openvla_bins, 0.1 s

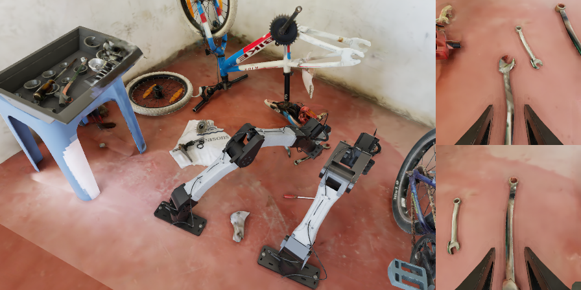R 606 79 1222, 51 15 84, 68 52 -51, 45. L 439 24 1288, 58 23 78, 54 60 -58, 45. Camera 983, -1 -69 -72

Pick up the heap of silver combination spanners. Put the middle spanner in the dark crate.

128 129 130 129 128 128 124 128 130 130 128 128 128 125
